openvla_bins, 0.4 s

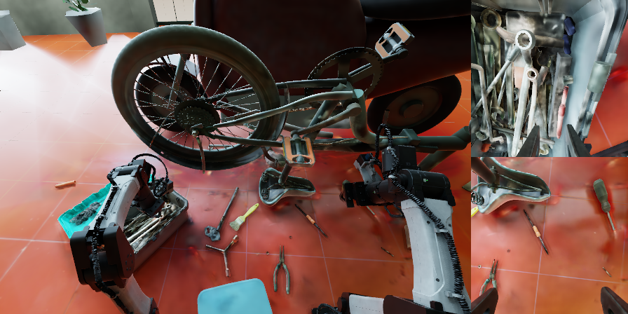R 383 122 663, 0 27 96, 100 -6 2, 94. L -308 218 816, 6 67 74, 85 35 -39, 24. Camera 887, -2 -69 -72

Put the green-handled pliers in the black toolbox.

128 128 128 128 128 128 255 172 135 122 130 121 121 82
